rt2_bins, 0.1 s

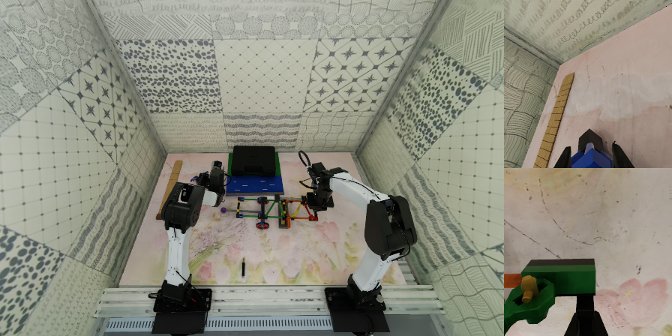R 326 -222 80, 2 -1 -100, -5 -100 0, 10. L 536 308 60, 77 55 -32, 22 -70 -68, 31. Camera -99 53 877, 64 0 -77, -1 -100 -1

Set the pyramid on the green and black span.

0 128 128 128 128 128 128 255 127 128 128 128 128 130 255
